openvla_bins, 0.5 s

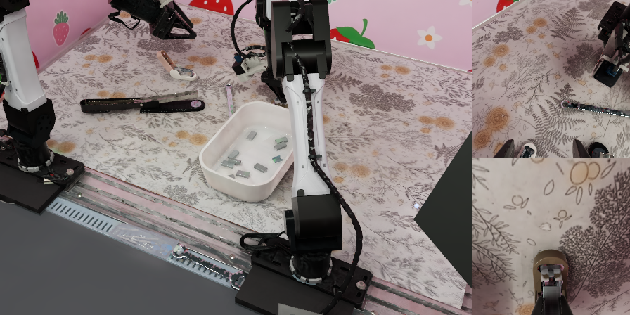R 112 -145 1260, 14 70 70, 35 -70 62, 11. L -111 -299 1252, 81 31 50, 20 66 -73, 47. Camera 795, -2 -73 -69

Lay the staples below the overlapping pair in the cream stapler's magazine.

124 127 129 129 125 132 22 128 128 128 128 128 128 125
